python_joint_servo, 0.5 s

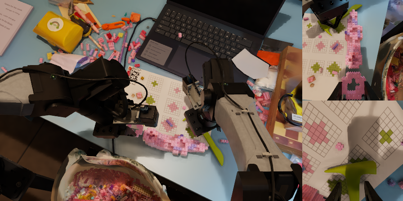R joints 26 115 79 -48 -3 -24, 349 -130 17, 7 10 -99, 77 -63 0, 37. L joints -44 89 60 -30 17 26, 237 13 106, 15 -54 -83, -96 -27 0, 35. Camera 87 -107 736, 34 16 -93, 43 -90 0
right.servo_j([0.461, 2.011, 1.384, -0.834, -0.051, -0.426])
right.gripper.move(0.037)
left.servo_j([-0.768, 1.562, 1.042, -0.530, 0.291, 0.450])
left.gripper.move(0.035)

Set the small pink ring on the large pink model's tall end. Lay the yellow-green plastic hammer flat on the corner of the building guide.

right.servo_j([0.407, 1.895, 1.347, -0.826, -0.191, -0.388])
right.gripper.move(0.039)
left.gripper.move(0.029)
